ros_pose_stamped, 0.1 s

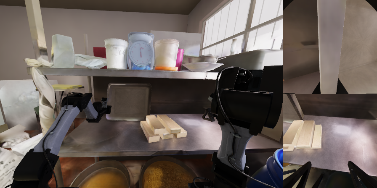R 254 -441 195, 79 9 -61, 12 -99 1, 92. L 653 251 123, 94 -32 7, -32 -95 0, 6. Camera -249 -4 424, 98 -5 -19, -5 -100 2
right_pose: {position: {x: 0.2541, y: -0.4412, z: 0.1955}, orientation: {x: -0.895, y: -0.055, z: -0.443, w: 0.024}}
right_gripper: {position: 0.0915}
left_pose: {position: {x: 0.6533, y: 0.2514, z: 0.1234}, orientation: {x: 0.673, y: -0.112, z: 0.721, w: 0.121}}
left_gripper: {position: 0.0055}

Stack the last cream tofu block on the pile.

right_pose: {position: {x: 0.2486, y: -0.4339, z: 0.2072}, orientation: {x: -0.888, y: -0.071, z: -0.452, w: 0.049}}
right_gripper: {position: 0.0920}
left_pose: {position: {x: 0.6523, y: 0.2506, z: 0.1316}, orientation: {x: 0.660, y: -0.116, z: 0.732, w: 0.122}}
left_gripper: {position: 0.0000}
